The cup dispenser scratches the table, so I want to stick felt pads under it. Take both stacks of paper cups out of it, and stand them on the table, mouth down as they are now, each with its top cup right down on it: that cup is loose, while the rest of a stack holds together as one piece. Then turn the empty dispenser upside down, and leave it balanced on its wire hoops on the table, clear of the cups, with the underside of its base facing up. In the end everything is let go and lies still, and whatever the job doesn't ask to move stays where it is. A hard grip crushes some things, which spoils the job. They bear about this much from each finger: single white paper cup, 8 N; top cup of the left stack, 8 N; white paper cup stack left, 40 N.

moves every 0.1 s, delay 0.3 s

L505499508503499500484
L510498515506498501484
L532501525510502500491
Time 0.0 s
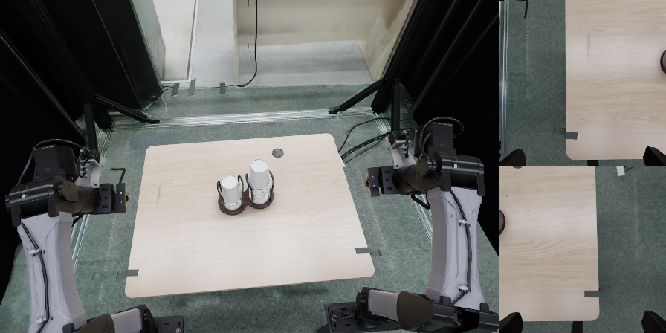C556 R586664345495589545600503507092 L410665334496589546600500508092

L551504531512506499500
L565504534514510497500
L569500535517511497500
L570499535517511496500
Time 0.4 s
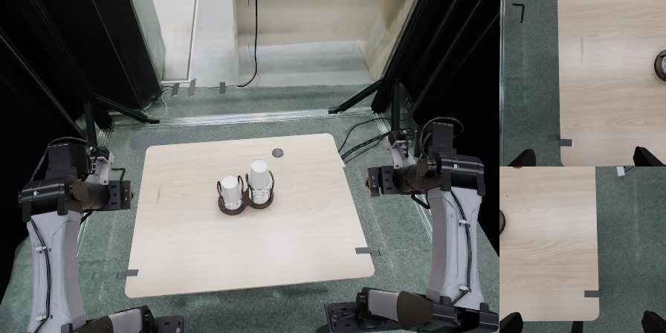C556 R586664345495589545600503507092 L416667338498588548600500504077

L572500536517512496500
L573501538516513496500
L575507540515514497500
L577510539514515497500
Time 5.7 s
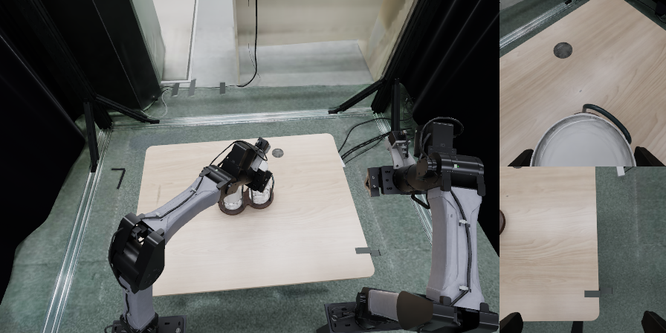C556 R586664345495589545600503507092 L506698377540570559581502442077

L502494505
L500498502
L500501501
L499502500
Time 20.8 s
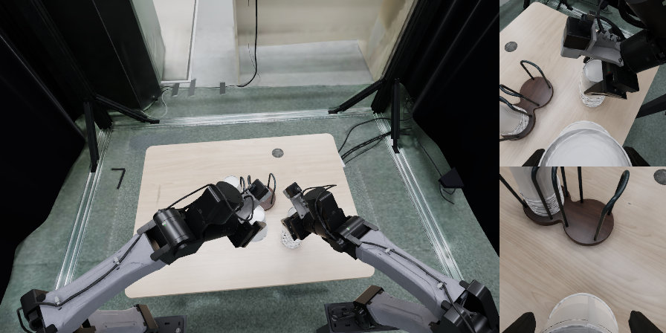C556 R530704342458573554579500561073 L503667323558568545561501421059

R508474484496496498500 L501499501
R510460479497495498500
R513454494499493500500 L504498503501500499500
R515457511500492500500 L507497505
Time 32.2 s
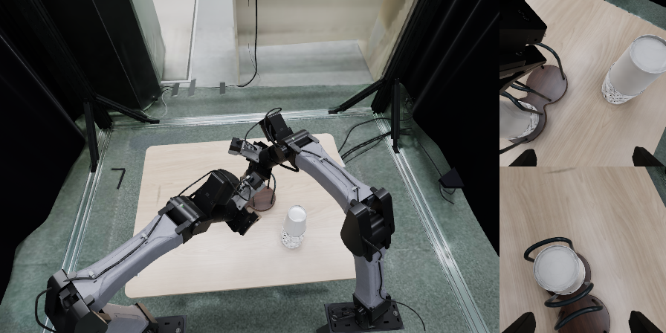C556 R494693374438577516518494598073 L495685338552574543563500422075

R498510490493498499500 L424498491496499504500
R498510490493498499500 L442496492497498503500
R499512489493498498500 L458495494498497502500
R499514488492498498500 L479494489
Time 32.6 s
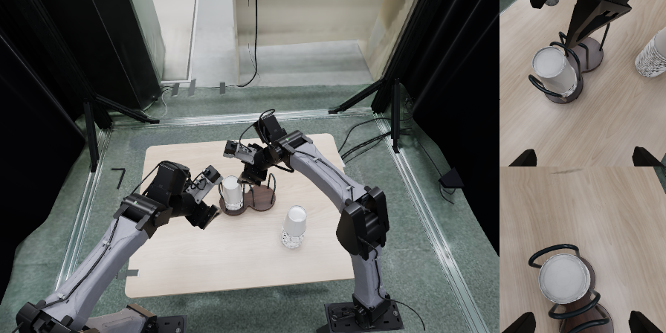C556 R492693374438577515516494599073 L468684342545577546570502428075

R499512489493498499500 L491493487
R499508492495498499500 L496492486
R499503494 L497492486
R499501496 L497492486
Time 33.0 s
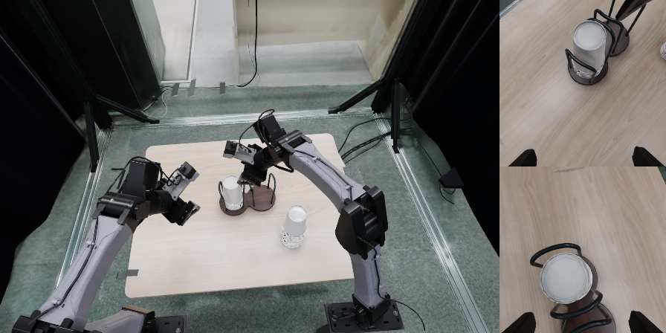C556 R492694373438578512516497599073 L455684344540578547574503433075

L497492487
L497492489
L498494492
L500496496
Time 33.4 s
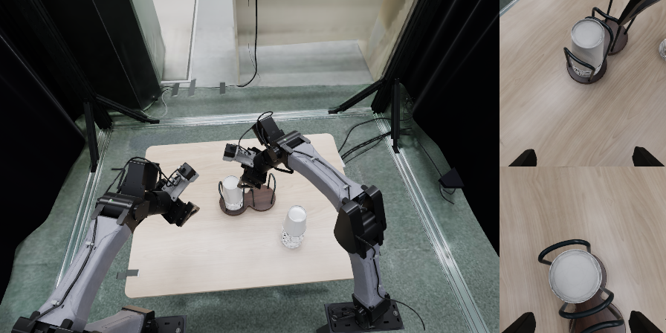C556 R491696371439579508514500599073 L455684343541578547573502432075

L500496499
L501496501
L501497502
L500499502
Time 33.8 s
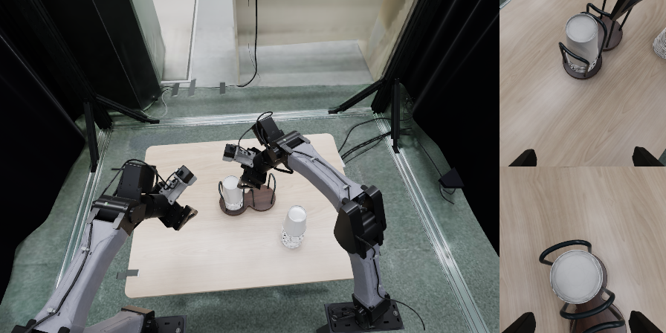C556 R491696371439579508514500599073 L454683340542579545572501431075

hold
hold
hold
R497500504502502501500
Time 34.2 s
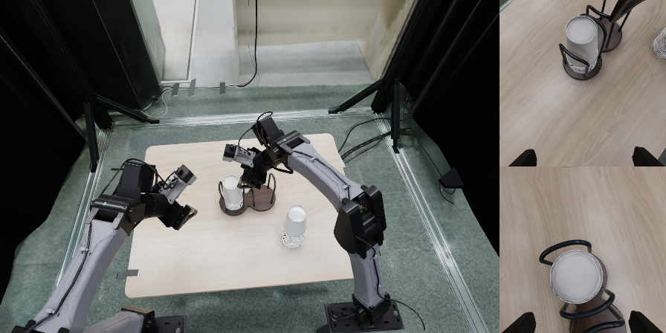C556 R491696371439579508514500599073 L454682340542579545572501431075

R495501507503503501500
R489507507503503502500
R485513507503503502500
R483521505501503501500
R483528504500503500500
R485530505500504499500
R488530506500504499500
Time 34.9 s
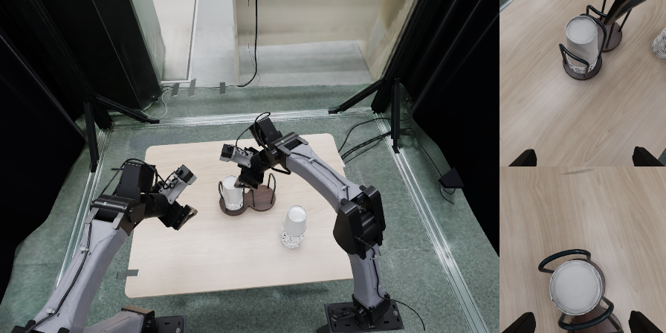C556 R488696371437577510513498599073 L454682340542579545572501431076

R490526507500504499500
R491524507500504499500
R494522505499503499500
R497521502498503498500
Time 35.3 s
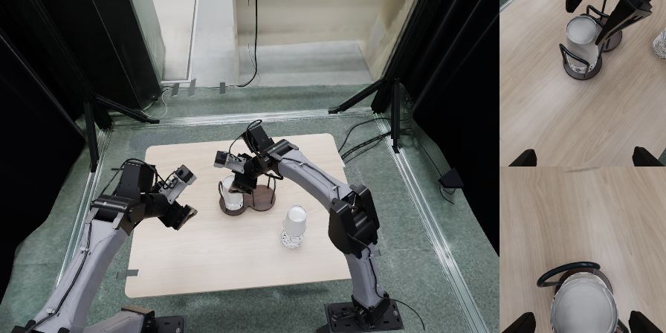C556 R483702370437577509512499599073 L454682340542579545572501431076

R500517502498503498500
R501514502499503498500
R501513502499503498500
R501512502499503498500
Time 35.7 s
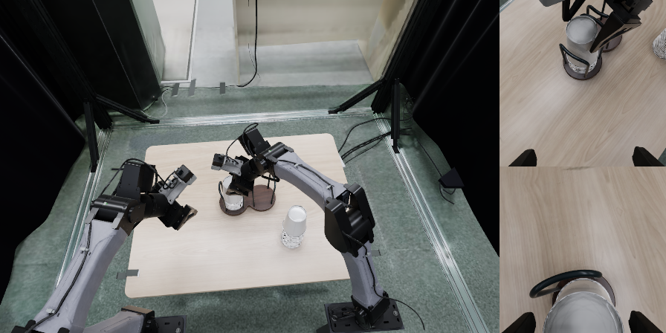C556 R482706370437577508511499599073 L454682340542579545572501431076

R501512502499503498500
R501512502499503498500
R500511502499503499500
R500508502
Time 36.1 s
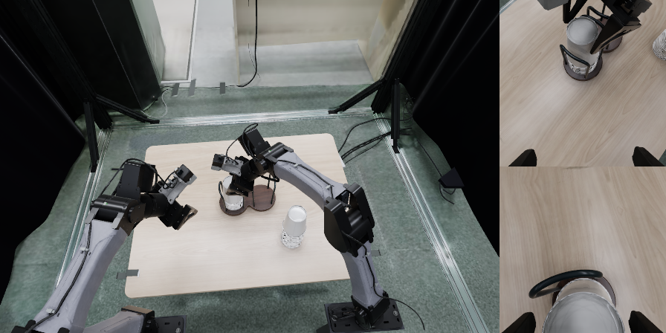C556 R482706370437577508512499599073 L454682340542578546572502431076

R500503502
R499499502
R500498501
hold
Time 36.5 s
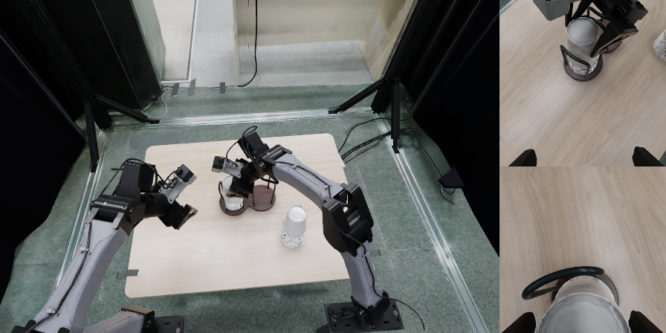C556 R482709370439579508514500599073 L454682340542578546572502431076

hold
hold
hold
hold
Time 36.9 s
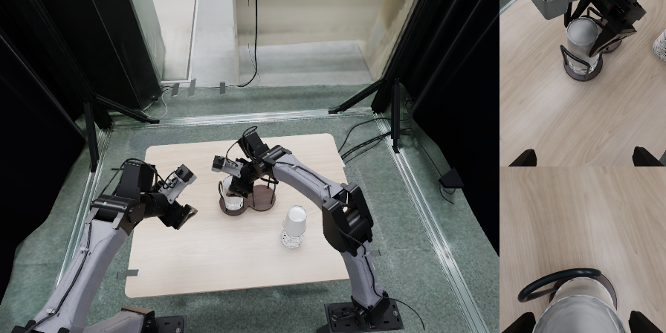C556 R482710371439578509514500599073 L454682340542578546572502431076

hold
R500498500
R500498500
R500498500
R500498500
R500498500
R500498500
R500498500
hold
R500498500500500500495
R500498500500500500495
R500498500500500500493
R500498500500500500493
R500498500500500500493
R500498500500500500494
hold
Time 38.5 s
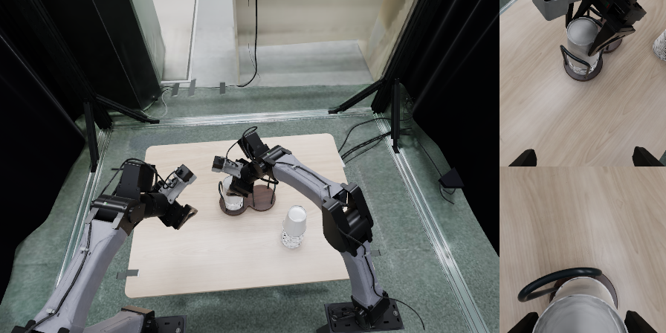C556 R482710371439578509514500599065 L454682340542578546572502431076

hold
hold
hold
hold
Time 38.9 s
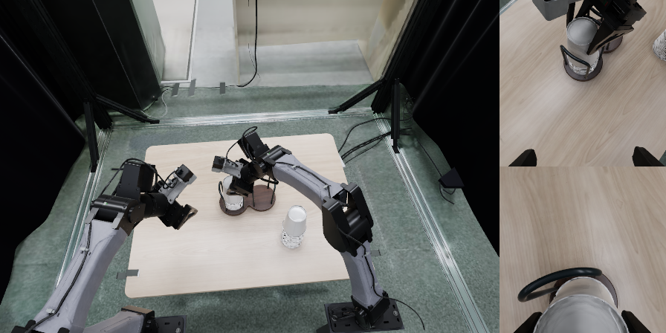C556 R482710371439578509514500599059 L454682340542578546572502431076

hold
hold
hold
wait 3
R501498498
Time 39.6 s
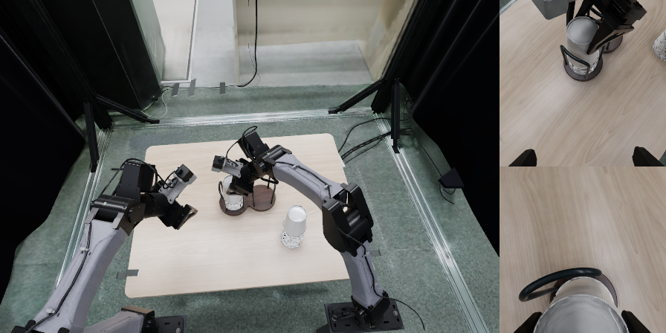C556 R482709371439578509514500599059 L454682340542578546572502431076

R502497497499500499500
R501489495498499500500
R499480495498499501500
R498475496499499505500
R498476497499499508500
R500478496498499510500
R502474496498499512500
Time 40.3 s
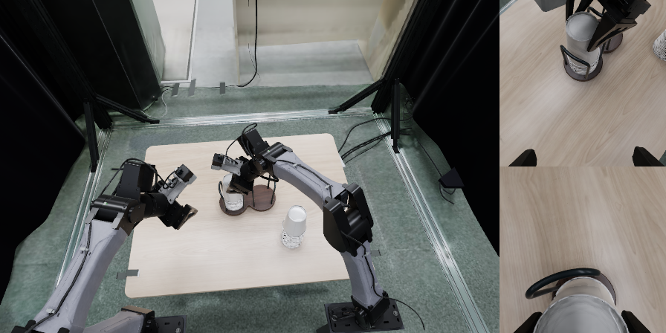C556 R482706371438578509514500599059 L454682340542578546572502431076

R504472496499499514500
R506472497499499514500
R507478500501500511500
R506484501502500508500
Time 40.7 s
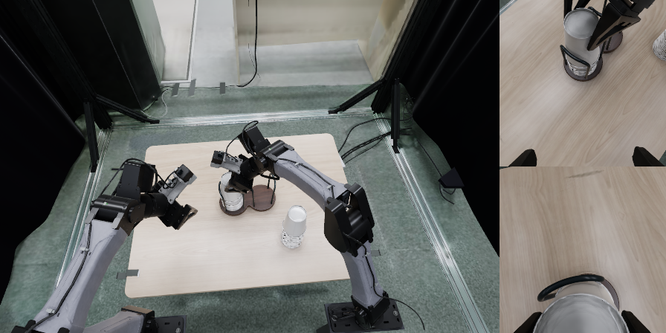C556 R481703370434575506513503599059 L454682340542578546572502431076

R504489500502500506500
R503491500502500505500
R502491500502500505500
R502491500502500504500
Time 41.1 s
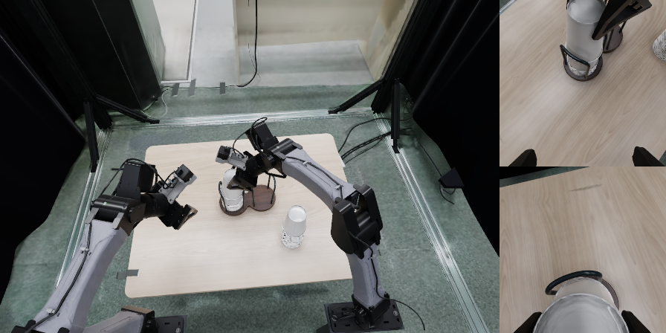C556 R483699370430571505513505599059 L454682340542578546572502431076

R502490501502500504500
R502490501502500504500
R502491501502500504500
R501494501
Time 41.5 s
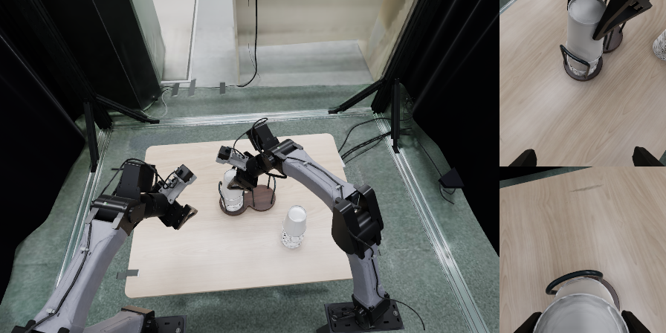C556 R483699369429570505513506599059 L454682340542578546572502431076

R499497500
hold
R499502500
R500503499
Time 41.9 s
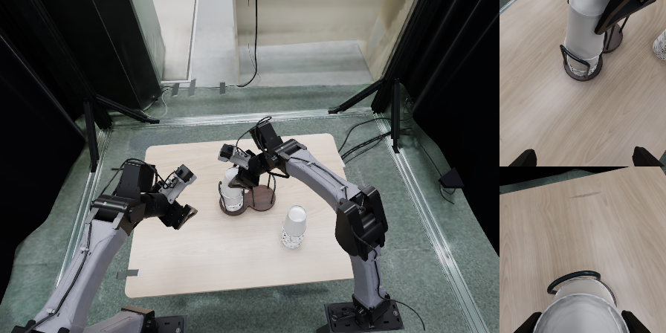C556 R484696370427568506513504599059 L454682340542578546572502431076

R500503499
R500502499
hold
hold
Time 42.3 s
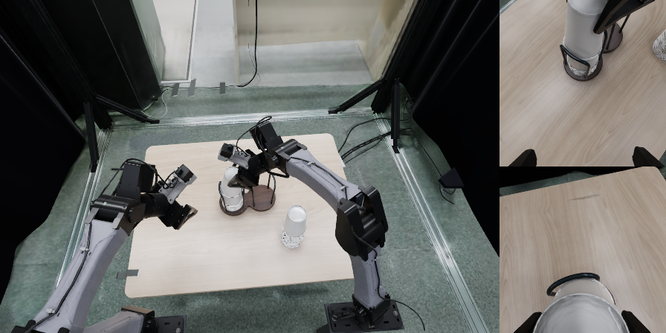C556 R484696370426567507513504599059 L454682340542578546572502431076

hold
R500500500
hold
R502500501
R502499501
R503498501
R503496502
R503493502
R503490501
R502486501
R501483500
R500480500499502499500
R498477500499503498500
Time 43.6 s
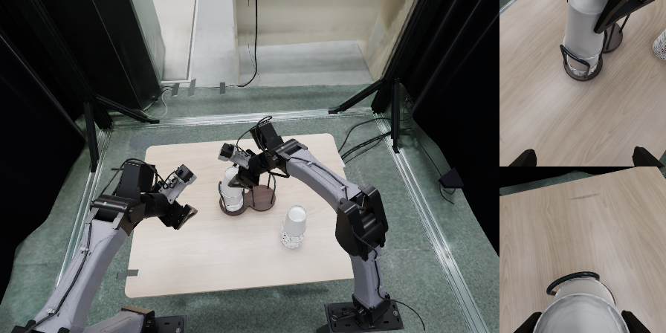C556 R484695370426567507513504599059 L454682340542578546572502431076

R504480501495518492500
R512486503492532484500
R505486499493530485500
R496476497498523490500
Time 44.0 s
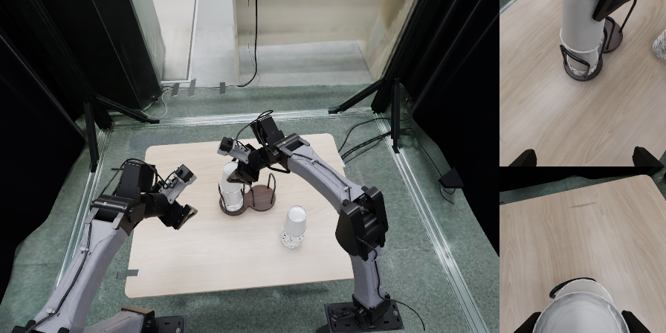C556 R483688371426566509515504599059 L454682340542578546572502431076

R498482499501514494500
R504495502500510494500
R509507503498507494500
R508505503499505495500
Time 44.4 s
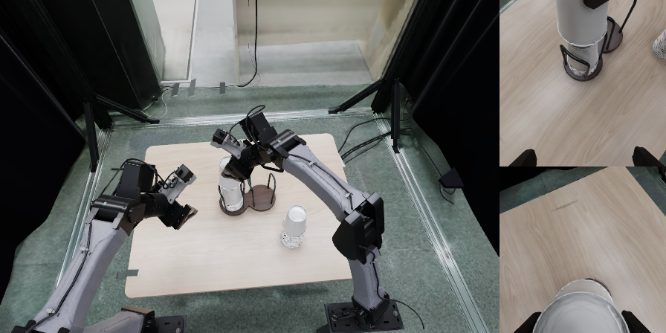C556 R481681370434572522536504593059 L454682340542578546572502431076

R505504502500504496500
R505503503500503496500
R503502502500502497500
R502501501
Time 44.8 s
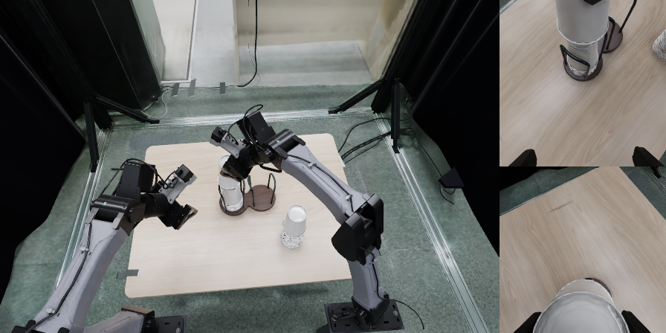C556 R482680370437574525541504591059 L454682340542578546572502431076

R500503501
R499505500
R498504500
R498504500
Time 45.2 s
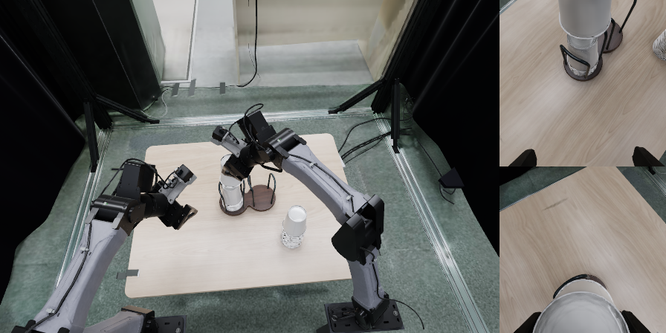C556 R483680371440575527543503590059 L454682340542578546572502431076

R498503500
R498503500
R498503500
R498503500
R498503500
R498503501
R499501501
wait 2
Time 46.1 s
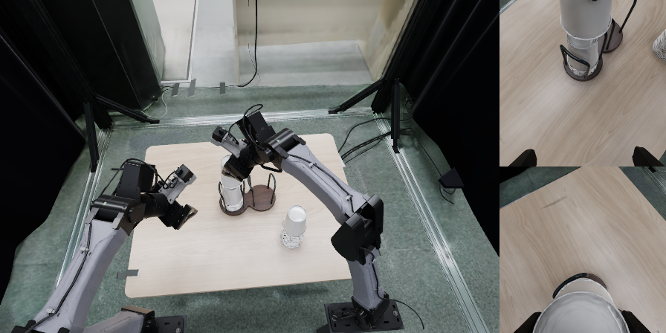C556 R483681371440576526543503590059 L454682340542578546572502431076

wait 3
R504492495501501500500
R507486491502503501500
R518483472502503501500
R529479454503503500500
R540477437504503501500 L502498501501502500500
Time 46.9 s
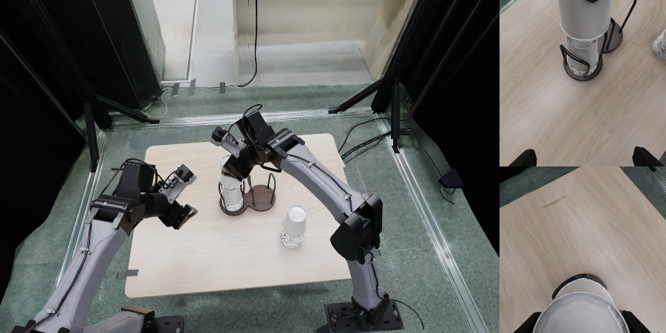C556 R483681371440576526543503590059 L454682340542578546572502431076

R542473433506503502500 L504496502502503499500
R546484430505504501500 L509498507503508499493
R547496431503505499500 L515500512504512499493
R547506432502505498500 L525508522503520500495
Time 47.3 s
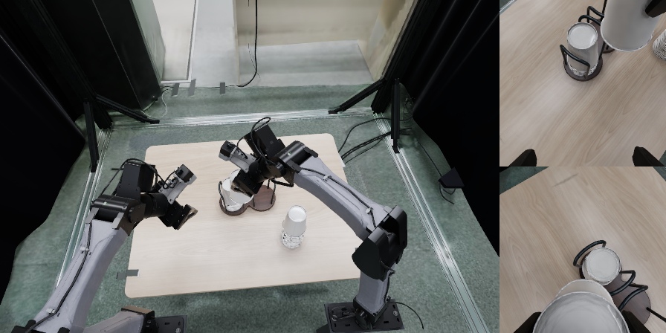C556 R492680355444579524544504590059 L454682340542579546572502431076

R547509434501506498500 L534512530502527501500
R547510436501505498500 L542514539502532500500
R547512437501505497500 L547514543503535500500
R537512451501503498500 L548513542503534499500
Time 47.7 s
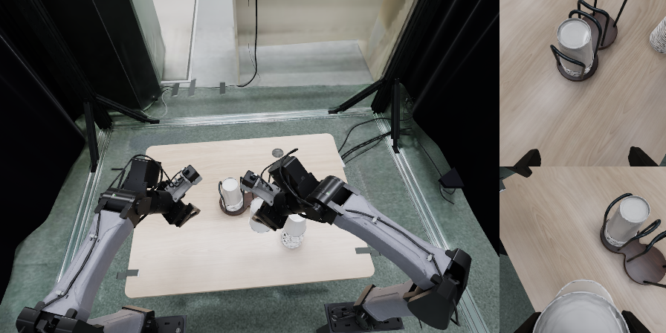C556 R507678331444579525544503590059 L457688344545581538565500424069

R528512465501503498500 L546512538502532499500
R517510484501502498500 L535507528501523499500
R509510493500501498500 L526503520501515500500
R507509499 L515498504499509500500
